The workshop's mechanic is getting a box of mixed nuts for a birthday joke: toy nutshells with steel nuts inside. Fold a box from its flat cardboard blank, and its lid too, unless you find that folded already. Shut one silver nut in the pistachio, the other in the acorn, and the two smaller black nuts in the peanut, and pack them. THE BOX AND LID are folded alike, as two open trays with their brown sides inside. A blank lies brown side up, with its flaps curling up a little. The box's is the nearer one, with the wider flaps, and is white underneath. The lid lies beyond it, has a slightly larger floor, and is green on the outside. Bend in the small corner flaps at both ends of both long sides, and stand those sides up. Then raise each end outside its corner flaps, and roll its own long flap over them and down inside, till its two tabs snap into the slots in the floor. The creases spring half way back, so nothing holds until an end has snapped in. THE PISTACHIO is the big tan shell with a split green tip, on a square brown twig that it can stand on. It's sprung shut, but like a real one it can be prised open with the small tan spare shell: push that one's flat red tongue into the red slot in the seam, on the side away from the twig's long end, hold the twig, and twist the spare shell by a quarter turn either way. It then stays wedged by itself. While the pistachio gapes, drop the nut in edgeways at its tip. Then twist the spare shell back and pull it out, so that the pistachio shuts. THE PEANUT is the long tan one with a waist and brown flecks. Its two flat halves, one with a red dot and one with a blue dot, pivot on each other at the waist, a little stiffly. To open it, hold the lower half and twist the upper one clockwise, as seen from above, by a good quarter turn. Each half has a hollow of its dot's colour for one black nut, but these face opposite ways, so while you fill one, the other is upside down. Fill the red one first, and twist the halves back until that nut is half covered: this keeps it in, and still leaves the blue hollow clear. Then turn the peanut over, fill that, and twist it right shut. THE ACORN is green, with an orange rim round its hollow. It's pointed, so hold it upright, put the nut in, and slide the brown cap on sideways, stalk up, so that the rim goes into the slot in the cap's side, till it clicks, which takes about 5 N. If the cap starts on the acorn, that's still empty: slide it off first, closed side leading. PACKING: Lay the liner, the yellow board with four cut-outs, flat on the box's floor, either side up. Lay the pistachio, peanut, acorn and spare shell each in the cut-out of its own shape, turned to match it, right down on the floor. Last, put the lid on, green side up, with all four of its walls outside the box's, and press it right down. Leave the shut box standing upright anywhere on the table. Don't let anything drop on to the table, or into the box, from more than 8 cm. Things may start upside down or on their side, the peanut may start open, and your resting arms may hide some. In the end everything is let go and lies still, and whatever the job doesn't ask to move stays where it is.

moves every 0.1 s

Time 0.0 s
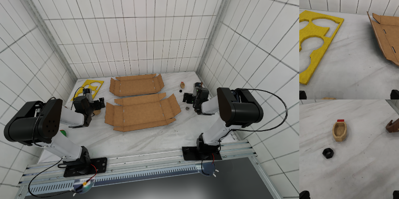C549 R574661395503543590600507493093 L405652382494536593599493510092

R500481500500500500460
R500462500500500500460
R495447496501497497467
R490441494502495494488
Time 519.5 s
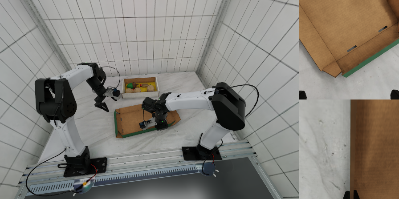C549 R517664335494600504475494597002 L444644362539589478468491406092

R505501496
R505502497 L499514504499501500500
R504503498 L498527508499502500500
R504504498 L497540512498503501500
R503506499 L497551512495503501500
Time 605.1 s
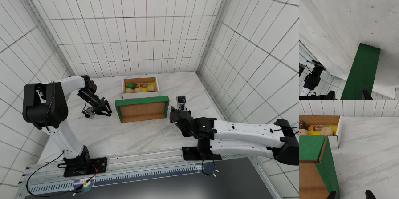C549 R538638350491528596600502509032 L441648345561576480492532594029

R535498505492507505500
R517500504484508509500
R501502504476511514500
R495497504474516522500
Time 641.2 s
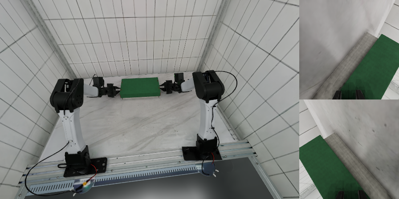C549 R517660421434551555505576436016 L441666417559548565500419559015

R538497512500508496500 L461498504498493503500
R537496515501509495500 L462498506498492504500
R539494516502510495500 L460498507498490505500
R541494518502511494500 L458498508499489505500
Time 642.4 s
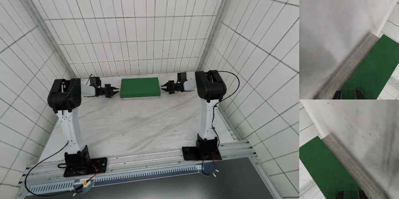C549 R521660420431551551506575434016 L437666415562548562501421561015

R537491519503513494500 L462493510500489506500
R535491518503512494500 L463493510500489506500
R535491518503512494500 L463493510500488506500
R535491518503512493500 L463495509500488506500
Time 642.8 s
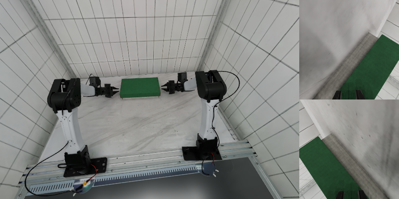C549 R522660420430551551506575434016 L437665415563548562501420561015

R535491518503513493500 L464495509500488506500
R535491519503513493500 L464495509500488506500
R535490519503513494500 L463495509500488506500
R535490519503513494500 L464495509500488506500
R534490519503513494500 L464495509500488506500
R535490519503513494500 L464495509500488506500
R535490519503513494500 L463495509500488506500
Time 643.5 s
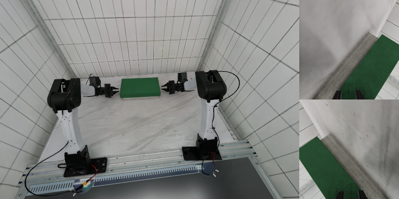C549 R522660420430551551507575434016 L436665415562548562501420561015

R534490519503513494500 L463495509500488506500
R534490519503513494500 L467495509500489506500
R535490519503513494500 L473494509500490506500
R534490519503513494500 L476494508500491506500
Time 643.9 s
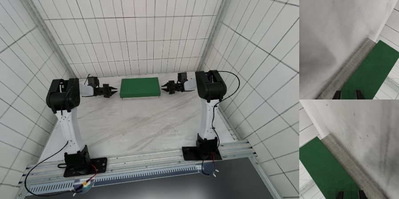C549 R522660420430551551507575434016 L434666415561548563500421561015

R534490519503513494500 L476494509501490506500
R535490519504513494500 L476494509501491506500
R535490519504513494500 L476494509501490505500
R534490519503513494500 L476494509501490505500
R534490519503513494500 L476494509501491505500
R535490519503513494500 L476494509501491505500
R535490519503513494500 L476494509501490506500
R534490519503513494500 L476494509501490506500
R534490519503513494500 L476494509501491505500
R500500500500500500500 L500500500500500500500
hold
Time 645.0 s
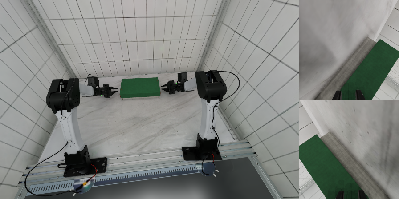C549 R520660419428550548507575434016 L435665415563548562500421561015

R506500503 L495500501
R517503509500507497500 L489502503500496502500
R523504513501509496500 L484503505500494503500
R523504513501509496500 L482504506500493504500
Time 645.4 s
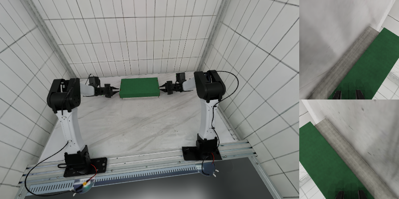C549 R517659417425549545509575434016 L438664414566546559501421561015

R523504513501509496500 L482504506500493504500
R523504513501509496500 L482504506499493504500
R523504513501509496500 L475503508500490506500
R521504512500509496500 L463500512500486508500
R519504511500508496500 L457498514500483510500
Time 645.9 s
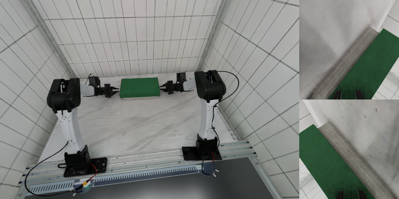C549 R519659418426548547508575434016 L437665414565546560501421561015

R515505508500507496500 L461498513500485509500
R511504507500506497500 L465497512500486508500
R511504506500505497500 L470496510500488507500
R510504505499505497500 L473496509500489506500
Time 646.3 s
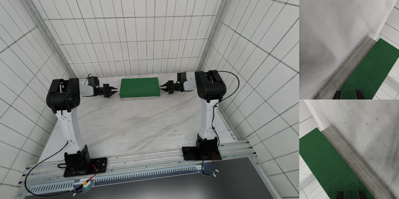C549 R519659419427548548507576435016 L434665415562548562500421561015

R510505505499505497500 L474495509500490506500
R511505505499505497500 L474495509500490506500
R510505505499505497500 L474495509500490506500
R510505505499505497500 L474495509501490506500
R510505505499505497500 L474495509501490506500
R510505505499505497500 L474495509501490506500
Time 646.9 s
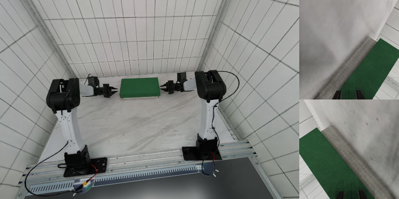C549 R519659419427548548507576435016 L434665415562548562500421561015

R510505505499505497500 L474495509501490506500
R509504504499504497500 L474495509501490506500
R507504503499503498500 L477494508501491505500
R504503501 L483494507501493504500
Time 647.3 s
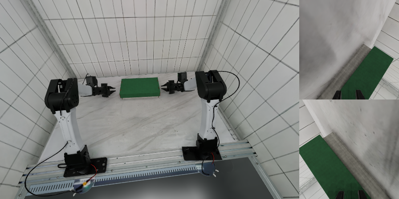C549 R521659420429550551507576435016 L429665416557550566499420561015

R502502500 L491497504500495503500
R502502499 L495499503499497502500
R502502499 L496501502499497502500
R502502499 L497500502
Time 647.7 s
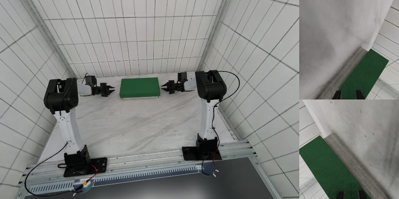C549 R521660420430550551506576435016 L428664417555550567499420560015

R501502499 L497500502
R501502499 L498500501
R501502499 L498500501
R501502499 L498500501
R501502499 L498500501
R501502499 L498500501
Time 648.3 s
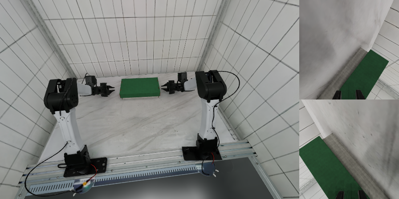C549 R522660420430550551506575434016 L428664417555550567499420560015

L498500501
hold
hold
R509497505501504498500
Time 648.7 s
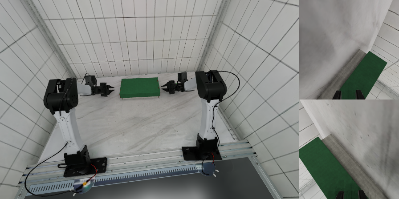C549 R522660420430551551506575434016 L427664417553551568499420560015

R525492515503510495500
R533489519503512494500
R526488516504510495500
R513485511504505497500
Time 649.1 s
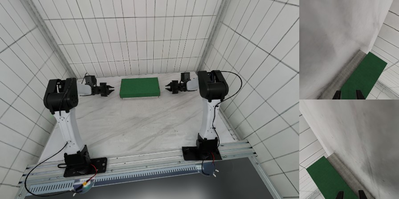C549 R530662424439555557503574432016 L427664417553551568499420560015

R501482507505501499500
R497481506505500500500
R497480506505500500500
R497480506505500500500
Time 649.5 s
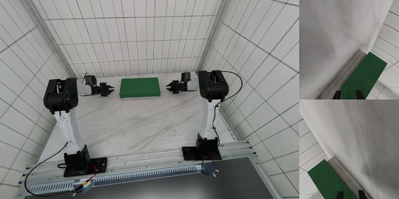C549 R531663424440556558503573432016 L427664417553551568499420561015

R497480506505499500500
R496479505505499500500
R496479506505499500500
R496479506506499500500
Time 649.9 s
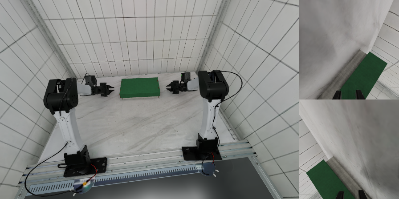C549 R531663424440556557503573432016 L427664417553551568499420561015

R496478506506499500500
R496478507506499500500
R496478507506499501500
R496478506506499501500
R500500500500500500500
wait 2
R498499500
R499491500 L499491500
R501483500 L497483500
R502475500 L495475499
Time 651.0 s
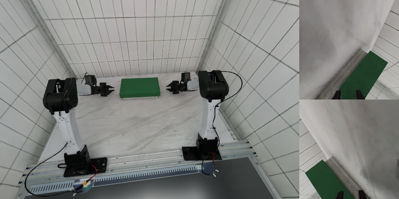C549 R532663423440557556504572431016 L427663416553552567499421562015

R504467501 L493468501
R506459502 L490469499
R508451503504500501500 L489474497
R506455502505499501500 L491484496
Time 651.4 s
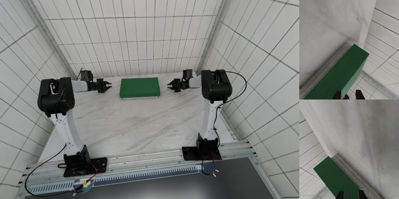C549 R534657423441559556503571429016 L425654416552551569498421561015

R503462501504498501500 L495491496
R501469501503498501500 L497494498
R500473500503498501500 L498494499
R500473501504498501500 L498493500
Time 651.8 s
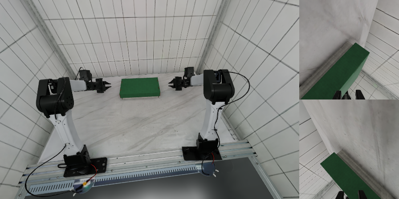C549 R535654423442560555504570428016 L424653415552552567497422563015

R500471502505498502500 L497492501503502501500
R500468503506499502500 L498492502503502501500
R500470503506499502500 L498492502503502501500
R499471504506499502500 L498493502503502501500
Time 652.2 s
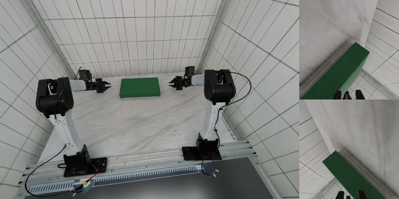C549 R536652422441559555504570429016 L424653415553552567498422563015

R498474504505499502500 L498493503503502501500
R498476503505499501500 L498493503503502501500
R498475504505499501500 L498493503503501501500
R498475504505499502500 L498494502
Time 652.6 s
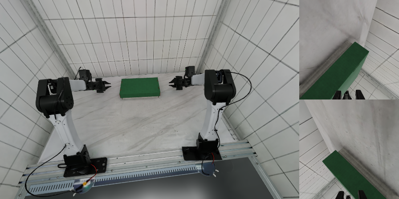C549 R536652422441560555504569428016 L424653415553552567498422562015

R498475504506499502500 L498494502
R498475505506499501500 L498494502
R498475505506499501500 L498494502
R498475505506499502500 L498494502
R498475505506499502500 L498494502
R498475505506499501500 L498495502
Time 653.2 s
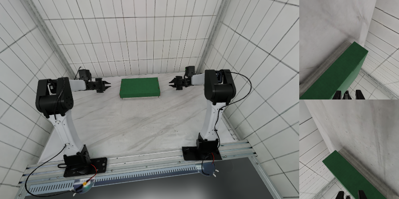C549 R536652422441560555504569428016 L424652415553552567498422562015

R498475504506499501500 L498496502
R498475505506499501500 L499497502
R498475505506499501500 L500497502
R498475505506499502500 L500497502
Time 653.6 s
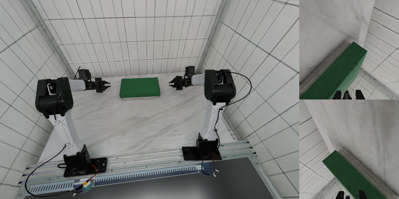C549 R536652422441560555504569428016 L423652415553551567499421561015

R498475505506499502500 L500497502
R498475505506499501500
R498475505506499501500
R498475505506499502500
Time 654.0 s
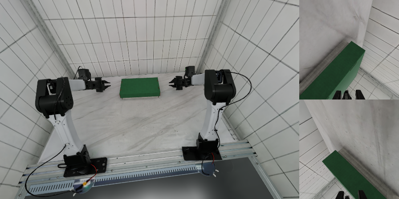C549 R536652422441560555504569428016 L423651416553551568499421561015

R500500500500500500500
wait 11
R500493502502500500500
R500481504505499501500
R500475505506499501500
R500476505506499501500
R500476505506499502500
R499477505506499502500
R499478504505499501500
R499478504505499501500
R498478504505499501500
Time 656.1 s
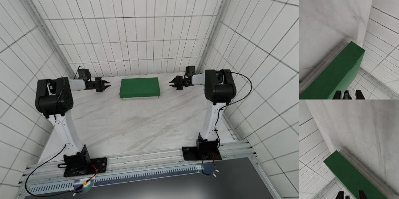C549 R536652422441560555504569428016 L423651416553551568499420561015

R498478504505499501500
R498478504506499501500
R499478504506499501500
R499478504506499501500
R498479504505499501500
R498479504505499501500
R498479504505499501500
R498479504505499501500
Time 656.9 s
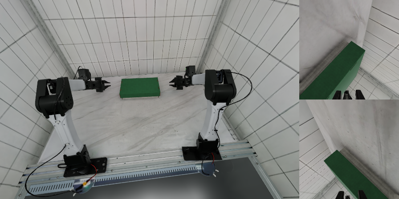C549 R536651422441560555504570428016 L423651416553551568499420561015

R498479504505499501500
R498481504505499501500
R499487503503499501500
R499496501
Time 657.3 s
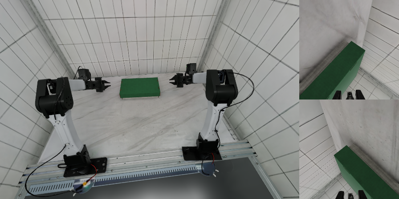C549 R536646423441557557503573432016 L423651416553551568499420561015

hold
R500503499
R500503499
R500502499
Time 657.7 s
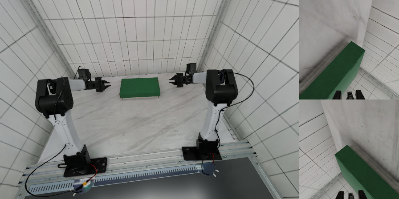C549 R536646423441556557503573432016 L423651416553551568499420561015

R500503499
R500503499
R500502499
R500503499
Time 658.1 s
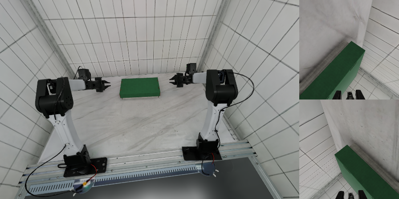C549 R536646423441556557503573432016 L423651416553551568499420561015

R500502499
R500502499
R500502499
R500502499
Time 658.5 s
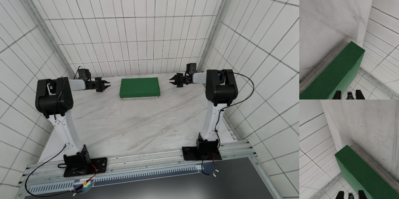C549 R536646423441557557503573432016 L423651416553551568499420561015

R500502499
R500502500
R500502500
R500502500
R500502500
R500502500
R500502500
R500503500
done
